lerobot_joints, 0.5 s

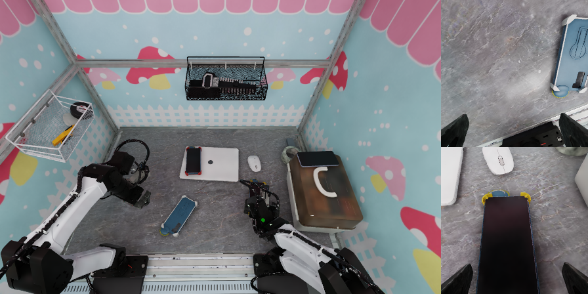R joints 31 55 10 -5 30 29, 240 -262 51, 74 -15 -66, -18 -98 3, 99. L joints -11 70 61 -71 3 14, 219 256 157, 14 -7 -99, -42 -91 1, 100. Camera -115 -71 896, 63 -1 -78, -1 -100 1
{"right_j1.pos": 30.8, "right_j2.pos": 55.1, "right_j3.pos": 10.4, "right_j4.pos": -4.6, "right_j5.pos": 30.4, "right_j6.pos": 28.7, "right_grip.pos": 99, "left_j1.pos": -11.0, "left_j2.pos": 70.2, "left_j3.pos": 60.9, "left_j4.pos": -71.1, "left_j5.pos": 2.6, "left_j6.pos": 14.2, "left_grip.pos": 100}

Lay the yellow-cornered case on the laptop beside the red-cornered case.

{"right_j1.pos": 25.0, "right_j2.pos": 72.1, "right_j3.pos": 10.2, "right_j4.pos": 17.5, "right_j5.pos": 24.7, "right_j6.pos": 22.6, "right_grip.pos": 100, "left_j1.pos": -11.0, "left_j2.pos": 70.2, "left_j3.pos": 60.9, "left_j4.pos": -71.1, "left_j5.pos": 2.6, "left_j6.pos": 14.2, "left_grip.pos": 100}
